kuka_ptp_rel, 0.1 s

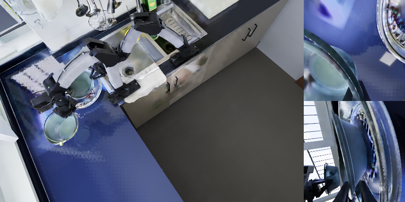R joints 66 129 75 34 -24 83, 172 339 69, -3 94 -33, -5 -33 -94, 21. L joints 90 84 70 -62 1 66, -5 529 143, 0 22 -98, 42 -89 -20, 7. Camera -511 305 1006, 34 -16 -93, -57 -82 -6

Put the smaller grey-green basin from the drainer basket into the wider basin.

R: PTP_REL {A1 -0.23, A2 -0.94, A3 -1.06, A4 0.09, A5 -0.26, A6 -0.15}
R: GRIP(21.8)
L: PTP_REL {A1 -2.36, A2 -1.19, A3 -0.18, A4 -2.51, A5 -0.09, A6 -1.48}
L: GRIP(0.0)
